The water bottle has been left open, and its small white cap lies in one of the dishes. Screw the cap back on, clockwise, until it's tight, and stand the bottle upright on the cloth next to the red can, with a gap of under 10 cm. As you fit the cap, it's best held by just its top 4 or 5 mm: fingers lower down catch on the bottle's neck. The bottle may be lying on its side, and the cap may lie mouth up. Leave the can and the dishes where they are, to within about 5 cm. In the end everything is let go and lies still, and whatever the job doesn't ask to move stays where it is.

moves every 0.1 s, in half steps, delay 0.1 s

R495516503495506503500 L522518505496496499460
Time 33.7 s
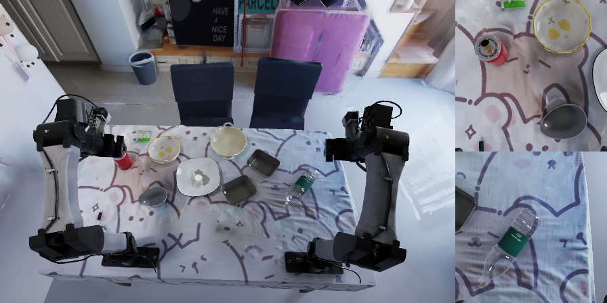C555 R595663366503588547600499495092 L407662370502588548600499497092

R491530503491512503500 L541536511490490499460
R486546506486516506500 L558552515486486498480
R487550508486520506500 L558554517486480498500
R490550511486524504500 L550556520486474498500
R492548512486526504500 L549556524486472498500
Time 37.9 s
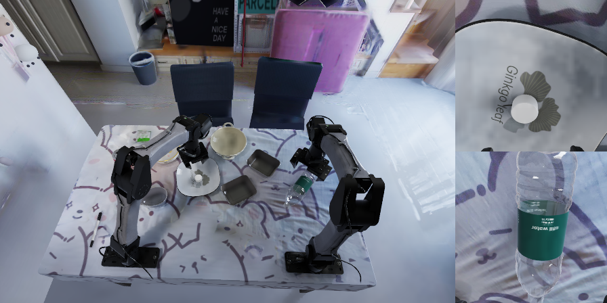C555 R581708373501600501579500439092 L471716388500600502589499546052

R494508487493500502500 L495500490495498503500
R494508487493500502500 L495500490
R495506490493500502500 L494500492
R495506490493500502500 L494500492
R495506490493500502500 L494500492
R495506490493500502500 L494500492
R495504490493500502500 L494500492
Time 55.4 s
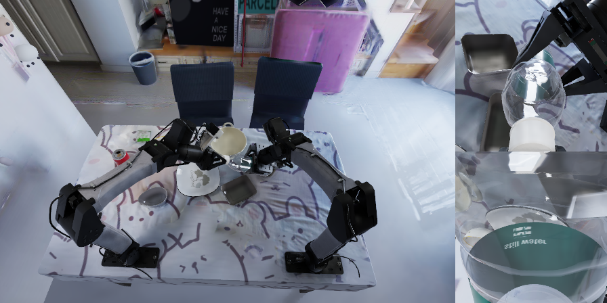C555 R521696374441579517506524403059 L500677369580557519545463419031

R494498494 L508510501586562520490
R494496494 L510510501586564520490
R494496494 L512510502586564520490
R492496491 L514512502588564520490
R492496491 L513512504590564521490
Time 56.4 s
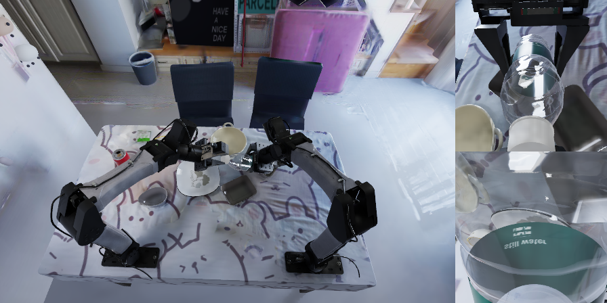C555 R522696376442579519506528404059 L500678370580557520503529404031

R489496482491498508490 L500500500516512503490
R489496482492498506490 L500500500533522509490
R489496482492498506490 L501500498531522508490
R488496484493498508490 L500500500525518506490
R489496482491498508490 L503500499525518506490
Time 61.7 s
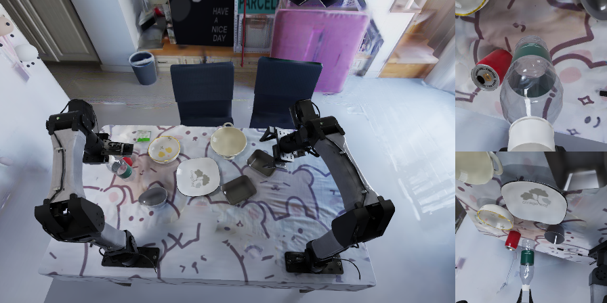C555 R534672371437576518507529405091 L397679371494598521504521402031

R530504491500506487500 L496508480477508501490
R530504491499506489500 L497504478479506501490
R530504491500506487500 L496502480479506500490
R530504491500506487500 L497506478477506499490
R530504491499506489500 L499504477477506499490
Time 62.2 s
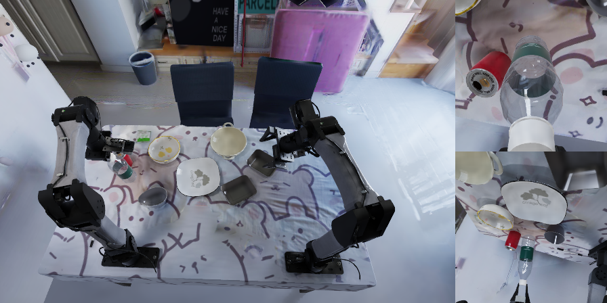C555 R534672371437576518507529405091 L396683375495599514503514401031

R530504491500506487500 L499500470479506500490
R530504491500506487500 L499500470479506500490
R530504491499506489500 L499500470479506500490
R530504491499506489500 L499498470481506500490
R530504491500506487500 L500496468481504500490
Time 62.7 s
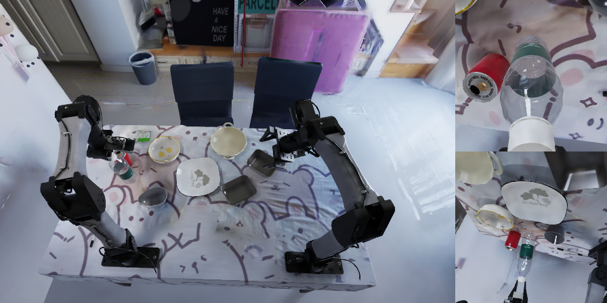C555 R534672371437576518507529405091 L395685377496599510503511401031

R530504491500506487500 L501492465484504499490
R530504491500506487500 L503490465484506499490
R530504491500506487500 L502492463484506499490
R530504491499506489500 L502492463484504499490
R530504493499506489500 L502492463483504501490
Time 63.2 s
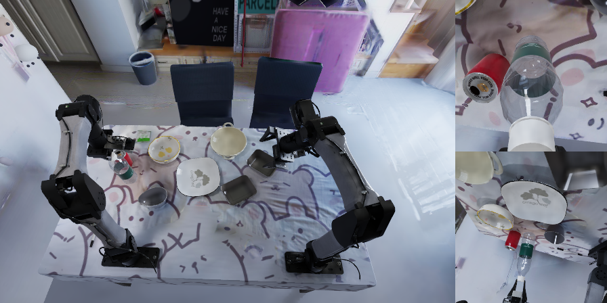C555 R534672371437576518507529405091 L395685378496599510503510401031

R524506497499504489500 L502492463483504501490
R519508500499504489500 L502492463485504501490
R518508502501504490500 L502492463485504499490
R518508504501504490500 L502492463485504499490
R518508504501504490500 L503492463485504499490
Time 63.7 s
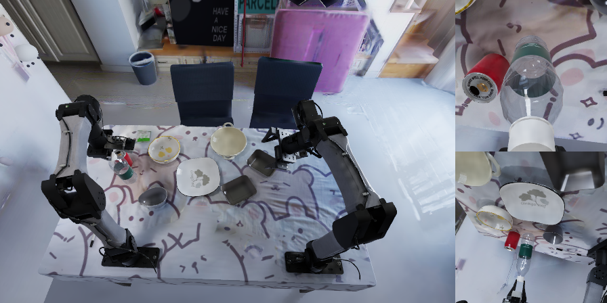C555 R535672370438576518507528404091 L395685378496599510503510401031

R518508504501504490500 L502492463485504499490
R518508504501504490500 L502492463485504499490
R518508504501504490500 L502492463485504499490
R514506502501504492500 L502492463485504499490
R512502502502502494500 L502492463485504499490
R506500500 L501492465485504499490
R504498501 L504492470487504500490
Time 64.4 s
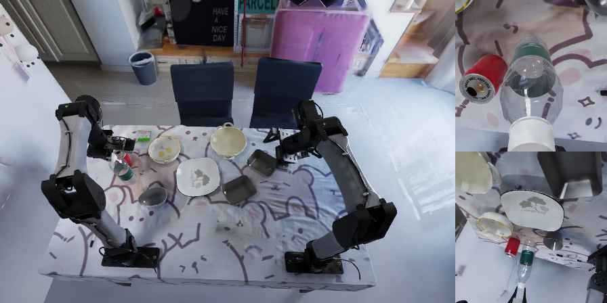C555 R537673370441578519507528404091 L395685376496600507501507400031

L504494476489502501490
L502498480492502499490
L502498482492500499490
L502498482492500499490
L502498482492500499490
L501498484492500499490
L501500484492500498490
L502500482492500498490
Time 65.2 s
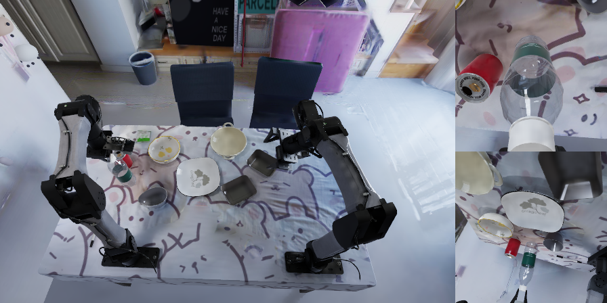C555 R537673370441579519507529404091 L395684375495600506501506400031

L504500482492500498490
L504500482492502499490
L502504486492502499490
L501506490490500499490
L500508494489500496490
L499510496488500498490
L499512496488500498490
L501510492488500498490
L500508494489500496490
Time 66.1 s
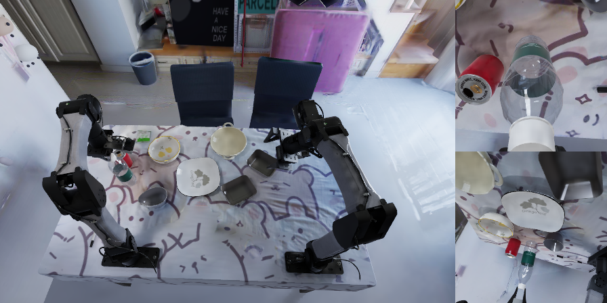C555 R537672370441578520507529404091 L394685377496600505501505400031

L499510496489500496490
L501510492488500498540
L501510490488500498540
L502510486488500498535
L502506486490500497511
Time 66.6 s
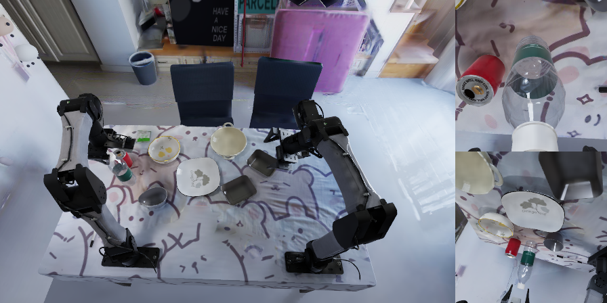C555 R537672370441578520507529404091 L394686378496600503501503400075

L503502484492500498505
L503502484492500498500
L503502484492500499500
L503502484492500499500
L501496484496500499500
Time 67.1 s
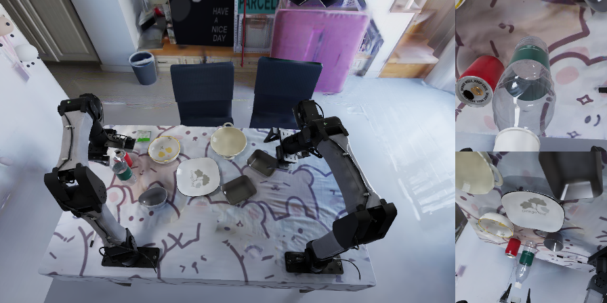C555 R537672370441578520507529404091 L394686378496600503501503400079

L503490484500500500500
L503486484504500501500
L503480484508500502500
L502474482511500504500
L503472484513500504500
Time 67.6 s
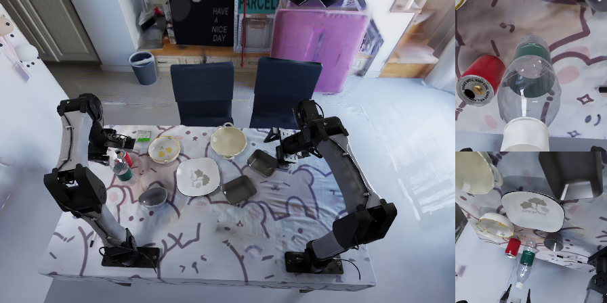C555 R537672370441578520507529404091 L394685378496600505500505400079

L503474484513500504500
L502476488513500504500
L501484490510500503500
L501484490510500503500
L502484488511500504500
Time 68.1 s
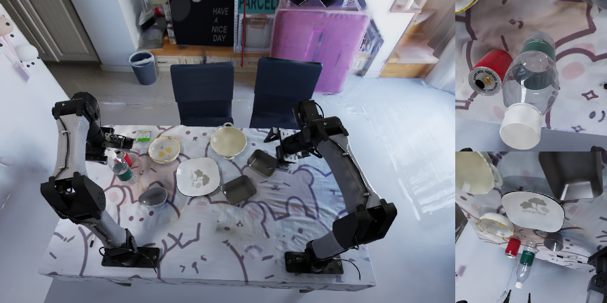C555 R537672370441578520507529404091 L394681377494599512500512401079

L502482486511500504500
L502476486514500502500
L502476488516500503500
L502478488513500504500
L502480488513500504500
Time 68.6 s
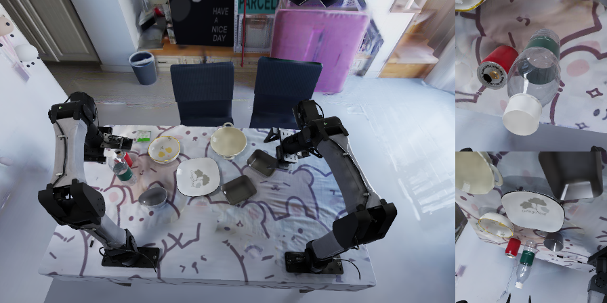C555 R537672370441578520507529404091 L395678376492598518500518402079

L501480490513500504500
L501480490514500502500
L501482492513500504500
L501484490513500504500
L502486488513500504500
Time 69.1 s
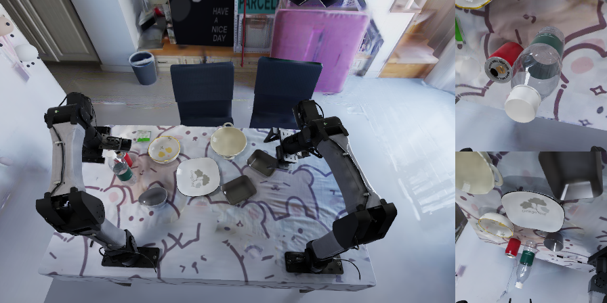C555 R537672370441578520507529404091 L395675374491596525500525403079

L502484486514500502500
L502482486516500503500
L502482486515500505500
L502482486515500505500
L502482488515500505500
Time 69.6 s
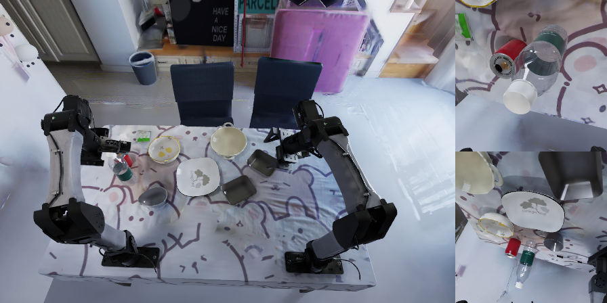C555 R537672370441578520507529404091 L396672371489595531499531405079

L502482488516500503500
L502484488516500503500
L502486492515500505500
L501490496511500504500
L500492500510500503500
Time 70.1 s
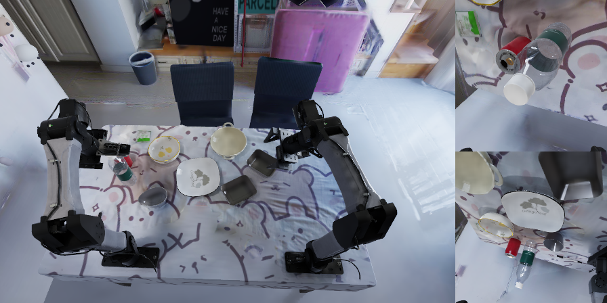C555 R537672370441578520507529404091 L396670369488592537499537407079

L499496502508500502500
L499496502506500502500
L500496500506500502500
L500496500506500502500
L500496500506500502500
L500496500506500502500
L500496500506500502500
L500496500506500502500
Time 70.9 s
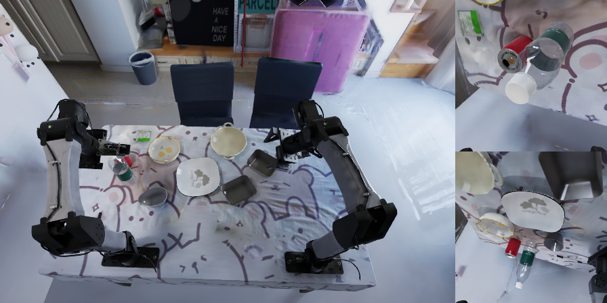C555 R537672370441578520507529404091 L396670369487592537499537407079

L500496500
L499496502
hold
hold
hold
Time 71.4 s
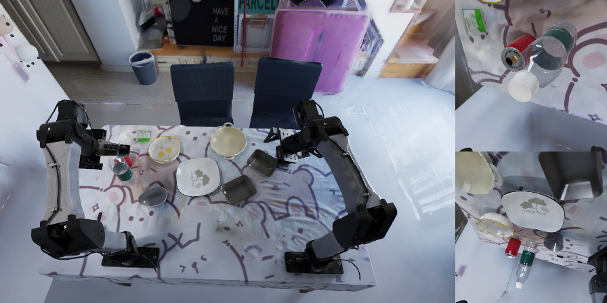C555 R537672370441578520507529404091 L396669369487591539498539408079

hold
hold
hold
hold
hold
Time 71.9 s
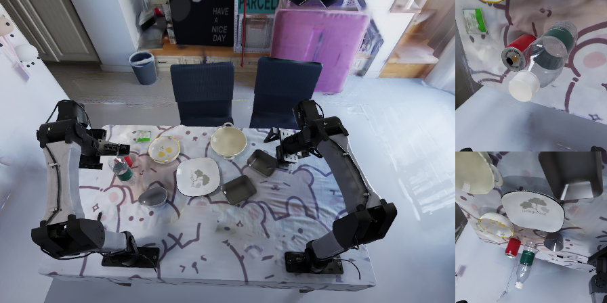C555 R537672370441578520507529404091 L396669369487591539498540408079

hold
hold
hold
hold
hold
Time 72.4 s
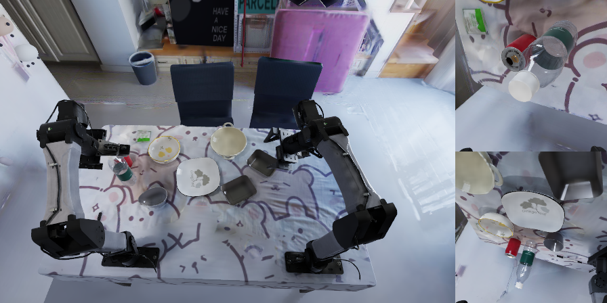C555 R537672370441578520507529404091 L396669369487591539498539408079

hold
hold
hold
hold
hold
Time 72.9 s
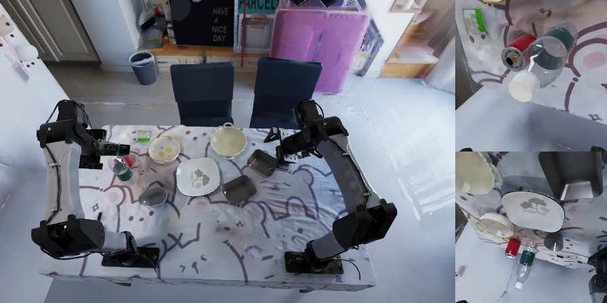C555 R537672370441578520507529404091 L396669369487591539498539408079

done
